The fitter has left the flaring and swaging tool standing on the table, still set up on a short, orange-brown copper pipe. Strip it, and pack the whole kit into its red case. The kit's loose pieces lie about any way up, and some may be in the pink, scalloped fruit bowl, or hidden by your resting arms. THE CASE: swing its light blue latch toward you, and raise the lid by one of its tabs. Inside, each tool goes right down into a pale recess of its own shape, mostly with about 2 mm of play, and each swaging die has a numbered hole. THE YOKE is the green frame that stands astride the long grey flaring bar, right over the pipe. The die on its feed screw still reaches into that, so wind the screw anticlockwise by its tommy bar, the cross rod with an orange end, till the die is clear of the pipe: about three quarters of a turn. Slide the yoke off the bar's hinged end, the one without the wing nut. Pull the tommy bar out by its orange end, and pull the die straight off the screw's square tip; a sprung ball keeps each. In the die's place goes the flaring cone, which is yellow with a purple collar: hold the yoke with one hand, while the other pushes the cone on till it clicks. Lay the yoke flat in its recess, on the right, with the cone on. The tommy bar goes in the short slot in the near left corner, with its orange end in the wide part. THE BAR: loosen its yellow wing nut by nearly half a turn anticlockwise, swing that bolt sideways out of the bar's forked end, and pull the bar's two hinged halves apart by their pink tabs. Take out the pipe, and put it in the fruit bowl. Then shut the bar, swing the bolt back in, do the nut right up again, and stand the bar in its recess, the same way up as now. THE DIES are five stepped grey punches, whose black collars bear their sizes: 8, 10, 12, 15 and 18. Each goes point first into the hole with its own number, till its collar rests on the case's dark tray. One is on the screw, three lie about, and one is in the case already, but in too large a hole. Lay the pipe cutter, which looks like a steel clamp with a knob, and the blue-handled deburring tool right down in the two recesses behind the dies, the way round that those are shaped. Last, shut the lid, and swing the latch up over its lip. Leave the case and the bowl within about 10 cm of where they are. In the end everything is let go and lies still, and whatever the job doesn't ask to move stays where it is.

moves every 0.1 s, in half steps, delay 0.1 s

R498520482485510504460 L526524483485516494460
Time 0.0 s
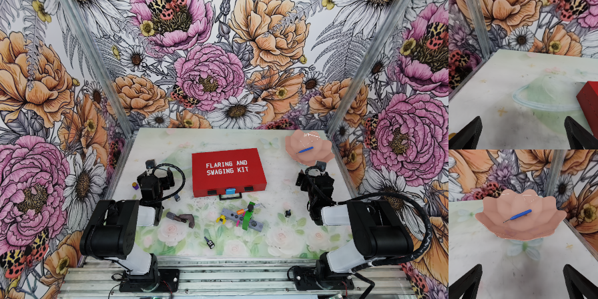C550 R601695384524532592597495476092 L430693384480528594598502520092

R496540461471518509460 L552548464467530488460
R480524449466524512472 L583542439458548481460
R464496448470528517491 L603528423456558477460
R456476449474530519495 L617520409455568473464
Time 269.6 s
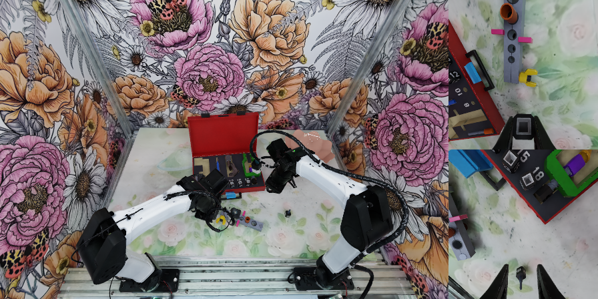C550 R553689361485598514561498580032 L496692340527594519476526407020

R589428442514578516500 L569430635506438396490
R589426442516574518500 L560450630506438398490
R561450461511552511500 L555468619505442404490
R531476479503532506500 L553472617506446408490
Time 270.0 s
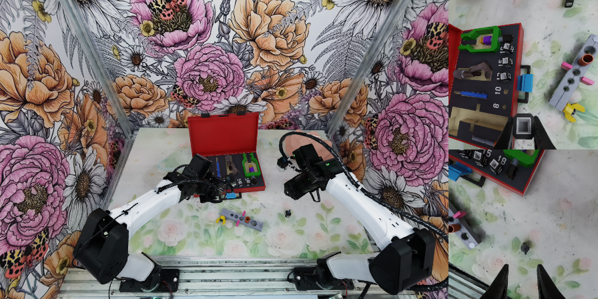C550 R567678352485594529585498552032 L500687359555576535524526407020

R508498497498516502500 L547488604503454420490
R502506502496510502500 L538500593502458430490
R500502502498506502500 L527514565502472448490
L519524544502482462490
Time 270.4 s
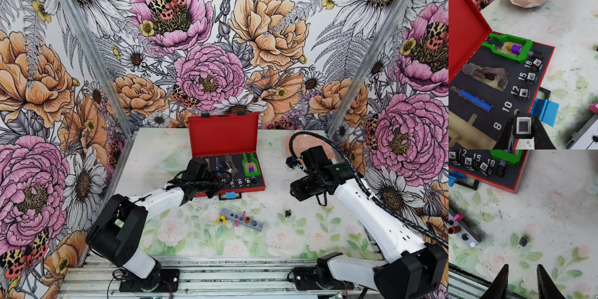C550 R570676350486594531590499544032 L503694372564560548554509416020

L515510530507492475490
L511498523510496481490
L512484517512498485490
L513480514514500487490
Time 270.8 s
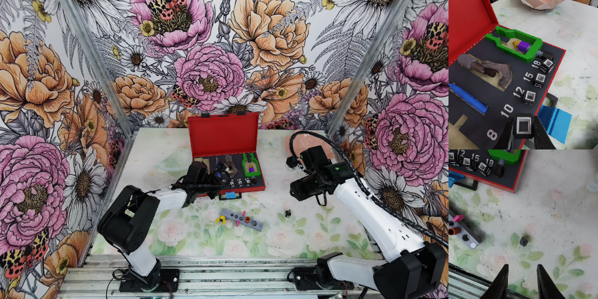C550 R570676350486594531590499543032 L503700375565557550560501420020

L511484511511502489490
L509486509511502491490
L509488507509502493490
L509490507509502493490
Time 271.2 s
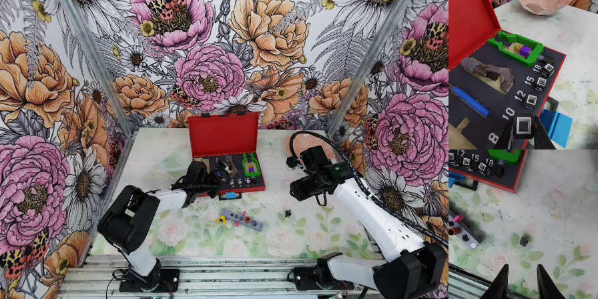C550 R570676350486594531590499543032 L504699375566554551561500421020

L509490507509502495490
L507490505507502495490
L506490505506502497490
L504492502
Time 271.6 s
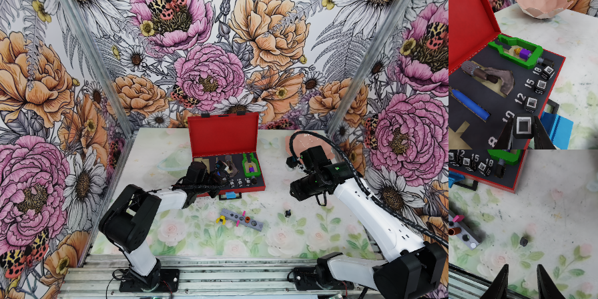C550 R570676350486594531590499543032 L504698376568552552561501420020

hold
hold
hold
hold
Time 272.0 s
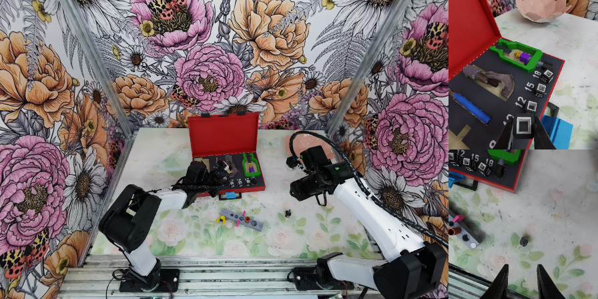C550 R570676350486594531590499543032 L505697376568550553560502420020

L498508500
L496512502498500500490
L494516501
L491516505
L493508505
L495502506
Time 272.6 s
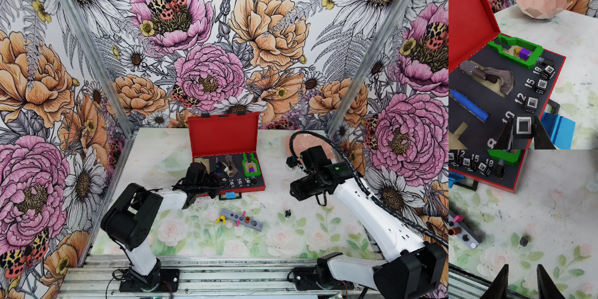C550 R570676350486594531590499543032 L504700376568551552560501420020

L498496504
hold
hold
hold
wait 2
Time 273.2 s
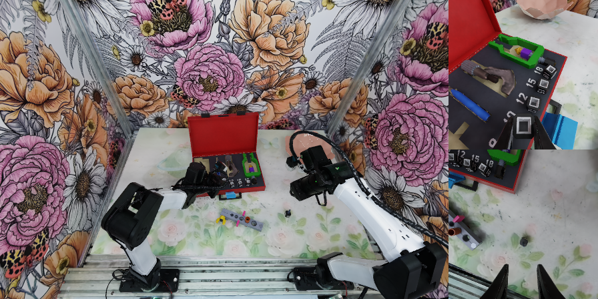C550 R570676350486594531590499543032 L504700377569551552560500420020

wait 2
L500502500
L500502502498500498490
L500506502
L500510500
L500514500
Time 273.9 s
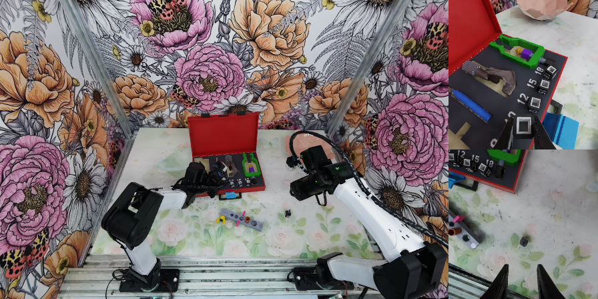C550 R570676350486594531590499543032 L504700377569550552560501420020

L500514498
L500514500
L500512500
L502508500
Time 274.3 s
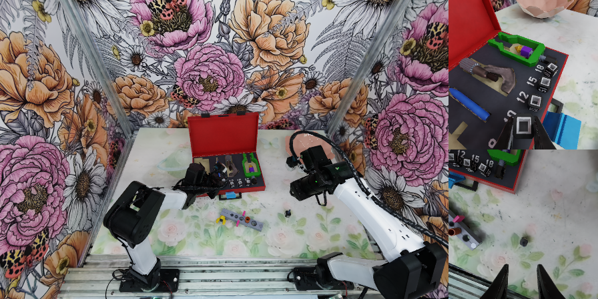C550 R570676350486594531590499543032 L503702377569550552560500420020

L500506500
L500504500
L500504500
L500506500
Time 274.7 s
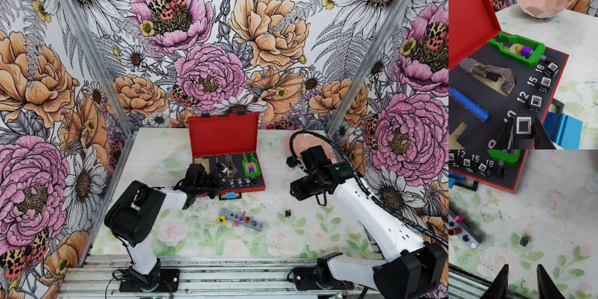C550 R570676350486594531590499543032 L504702377569550552560501420020

L500506500
L500504500
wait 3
L500504500
L502508498
L502514498
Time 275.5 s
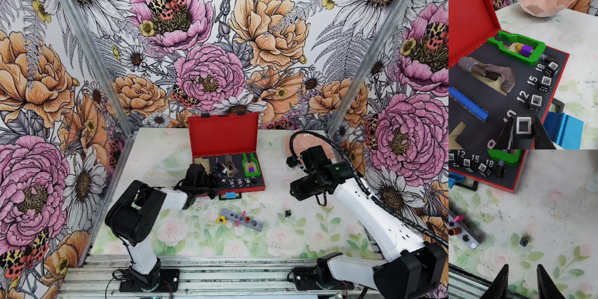C550 R570676350486594531590499543032 L504703377569550552560500420020

L502518498
L502516498
L504516498
L504516498
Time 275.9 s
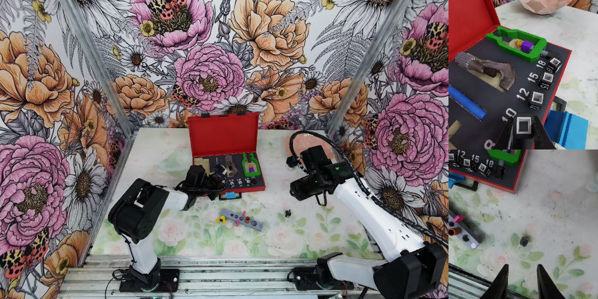C550 R570676350486594531590499543032 L503705377569550552560500420020

L504516496
L502512496
L502506498
L500504498
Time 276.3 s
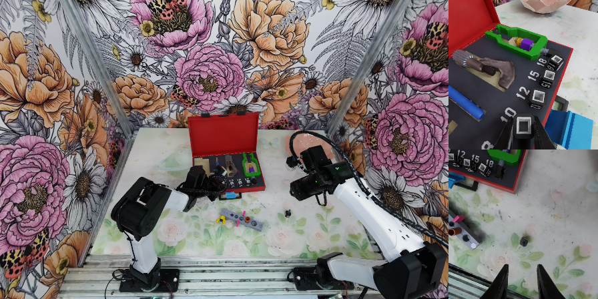C550 R570676350486594531590499543032 L504707377569550552560500420020

L500504498
L502504498
L502504496
L500504498
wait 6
R501510494487518505500 L500502500500500502514
R504518486475536509500 L500502500500500502512
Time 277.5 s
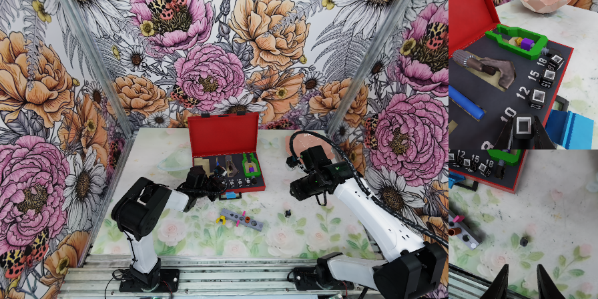C550 R570676350486594531591499542032 L504707377569550552561500420021

R508532485458560515500 L497512492494500503510
R510540479445576520500 L496520485489502505500
R510544479439586521500 L489480487494502501500
R507544475437590523500 L485436492502500498500
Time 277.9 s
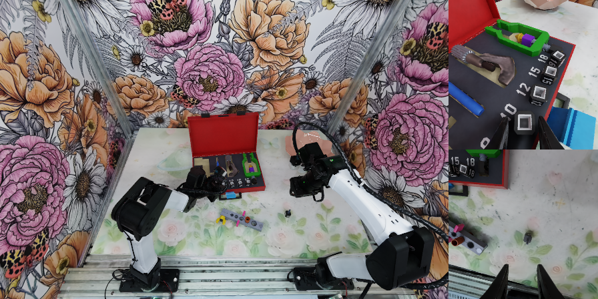C550 R571680351488598518598509517032 L503709376568552552561499421031

R505540472435592523500 L488430497506502497500
R505538470433592525500 L494438501509502495500
R503538472433594525500 L498470502
R501538472433594525500 L500486500
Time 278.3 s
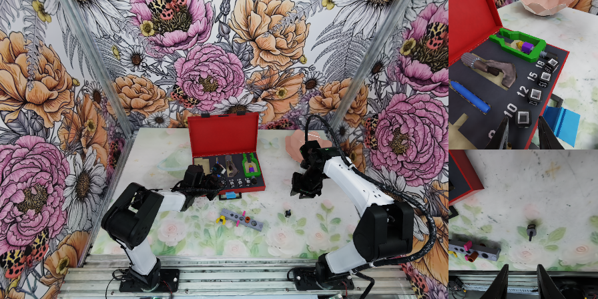C550 R574688352481598497593517469032 L502703375568551553562500421031

R500540478437590523500 L500482500
R502542486439588521500 L502480502
R497548475446570518500 L502480502504504496500
R490554463450554514500 L502478504506502497500
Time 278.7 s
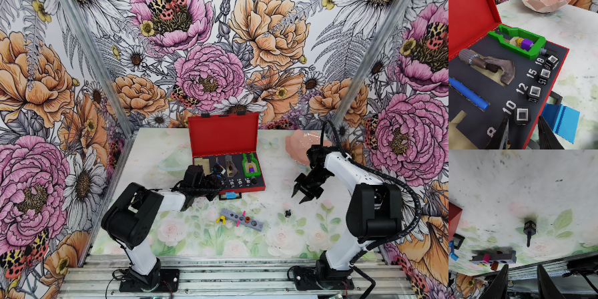C550 R577696352467593482569511428032 L501703375568553551561498421031

R486538462465534510500 L504480504506502497500
R486520466475522507500 L504484504
R489506475483512504500 L504490504
R491502475485508504500 L502494504
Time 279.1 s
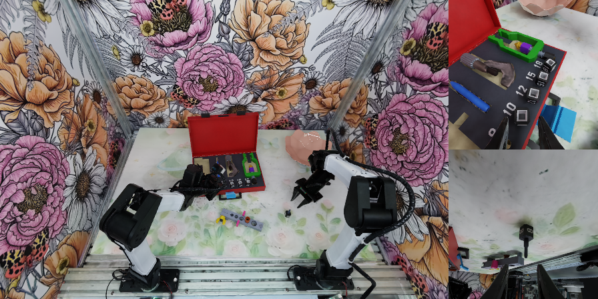C550 R577701351460589478556504417032 L501702375569551551560499420031

R491502473485506504500 L502494504
R493502473485506504500 L502494504
R493502473486504502500 L502494504
R496500479490502501500 L502494504
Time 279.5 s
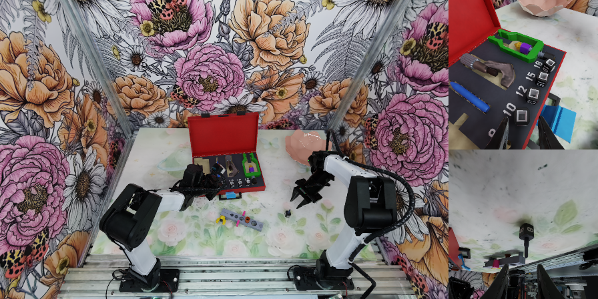C550 R576701350458588477554503416032 L502701375569551552560499420031

R498498484492502501500 L500496502
R499500490
R499500494
hold
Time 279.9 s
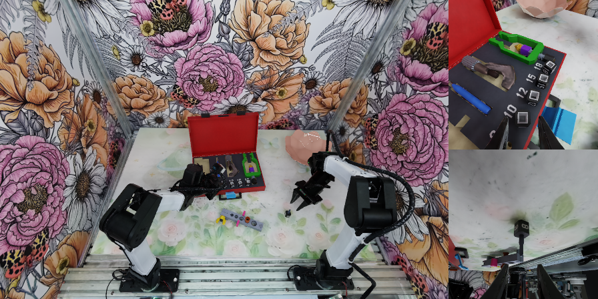C550 R576701348457587474552500415032 L502701375569550552560500420031

hold
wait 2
R494516497
R490530497
R486540498
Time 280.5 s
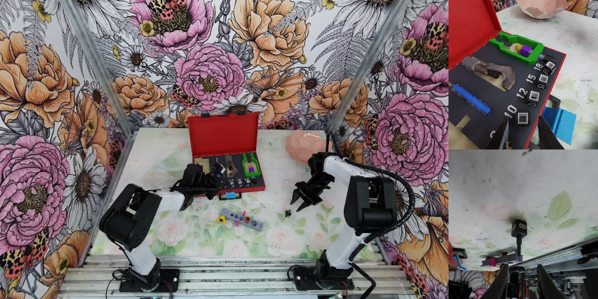C550 R575702346457586473552499415032 L502700375569550552560500420031

R485538508506498499500
R486534513508498499500
R488528517508498499500
R492520515508498501500
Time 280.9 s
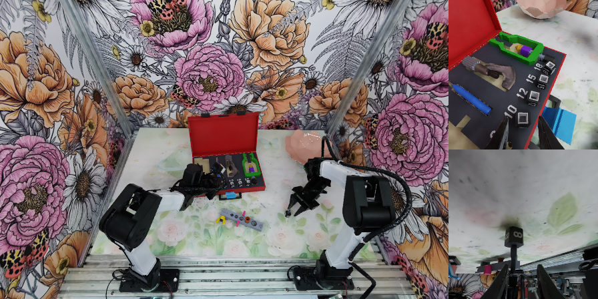C550 R574707345458586471553497415032 L502700375569550552560500420031

R492520515508500501500
R493520511506500501500
R491522511
R491522511
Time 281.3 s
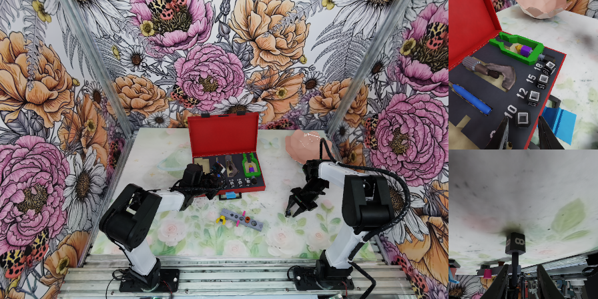C550 R573710345458586472553498415032 L502700375569550552560500420031

R493516511
R495512511506498501500
R496506514506498501500
R497506512
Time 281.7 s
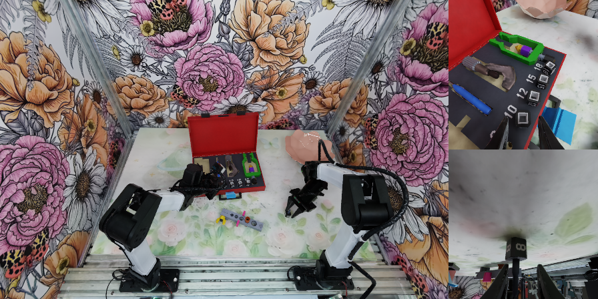C550 R572711345458586472553498415032 L502700375569550552560500420031

R497506510
R497506510
R497504510
R497502506
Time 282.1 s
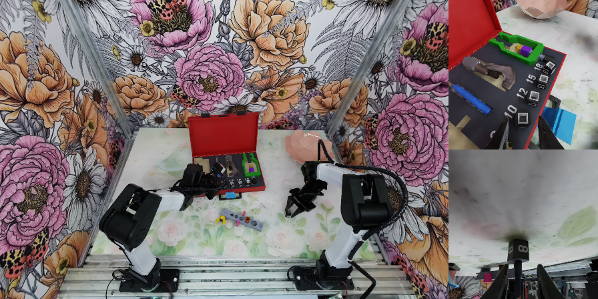C550 R572712345458586473553499415032 L502700375569550552560500420031

R500500504
hold
R500500502500500500469
R500500502500500500469
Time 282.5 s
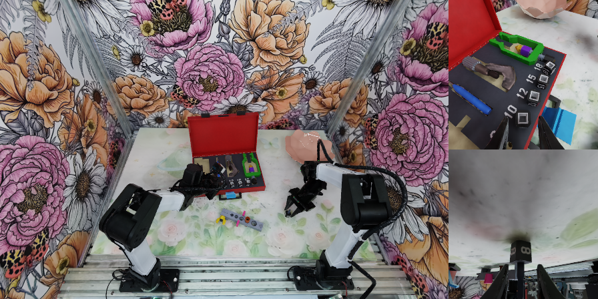C550 R572712346458587473553500415022 L502700375569550552560500420031

R500500502500500500489
R500500502500500500494
R500500502500500500494
R500500502500500498494
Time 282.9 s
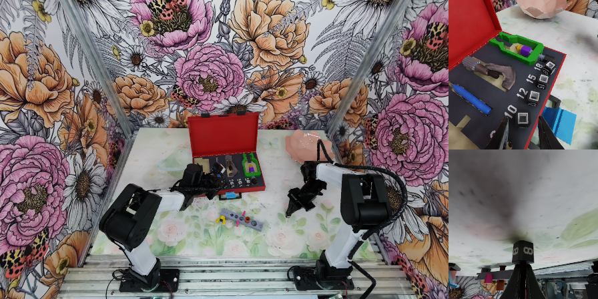C550 R572712346458587473553500415007 L502701375569550552560500420031

hold
hold
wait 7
R501480506506498503494 L506486485485518488508
R498462514510496503494 L510472469471534475508
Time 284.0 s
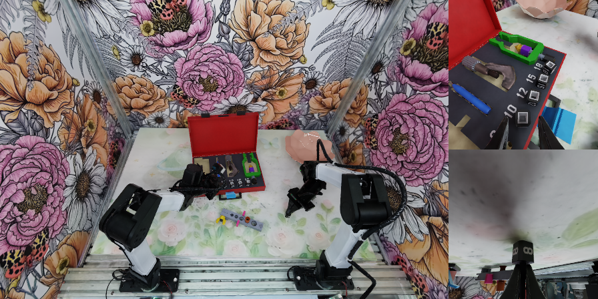C550 R572712346458587473553500415007 L502701375570550552560499420033

R476444534537478510494 L502428484463546456505
R455428545563460515494 L496388504462552441500
R434426553584444522494 L488366535469550438500
R423432562596436527494 L484372551472548443500
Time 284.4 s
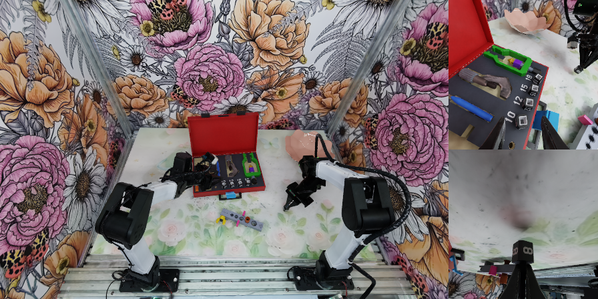C550 R568706351458589484562515423007 L498688379585539536546481413038

R419446561596432527494 L517430524469542458500
R419452559596432527494 L549476495467538470500
R416448563600430527494 L549510473470528482500
R414438565605430530494 L539516478477520489500
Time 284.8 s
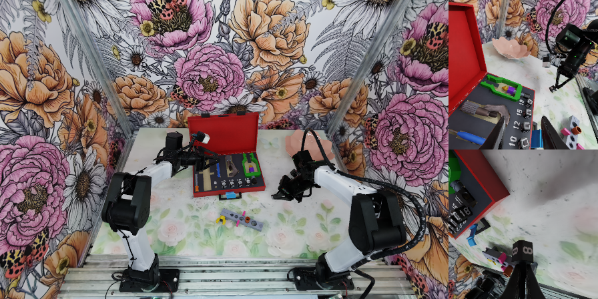C550 R557699358450586506578548459007 L498674387595523520527466410038

R412432566609428531494 L519506490489512495500
R412426565611426531495 L512504497494508495500
R412424563613426531495 L510504499494506497500
R413422557613426531495 L508506501494506497500
